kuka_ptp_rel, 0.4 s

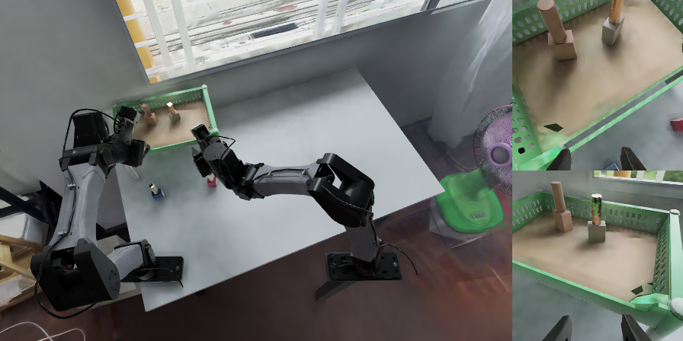R joints 62 114 73 21 24 7, 324 156 163, 76 56 -33, 59 -80 1, 42. L joints 12 64 55 -42 19 21, 304 322 198, 64 -19 -75, -28 -96 1, 42. Camera -175 -8 937, 47 0 -88, -2 -100 -1

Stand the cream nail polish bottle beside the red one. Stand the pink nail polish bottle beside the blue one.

R: PTP_REL {A1 -2.05, A2 5.24, A3 13.45, A4 -6.77, A5 -1.96, A6 -1.45}
R: GRIP(42.3)
L: PTP_REL {A1 -1.73, A2 10.13, A3 15.66, A4 -4.68, A5 -3.13, A6 -4.17}
L: GRIP(42.1)
